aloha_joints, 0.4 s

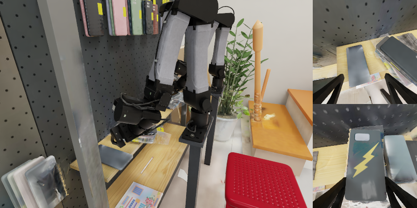R joints 43 87 20 6 33 44, 247 -138 104, 65 -13 -75, -17 -98 2, 82. L joints 54 95 22 7 44 58, 238 387 106, 73 -17 -66, -24 -97 -2, 92. Camera -101 809 448, 40 -83 -39, -90 -43 -1
[0.944, 1.649, 0.389, 0.129, 0.776, 1.013, 1.00, 0.744, 1.526, 0.352, 0.102, 0.570, 0.762, 0.89]

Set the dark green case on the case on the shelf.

[0.798, 1.497, 0.416, -0.115, 0.799, 1.109, 1.00, 0.780, 1.345, 0.394, -0.118, 0.567, 0.762, 0.77]
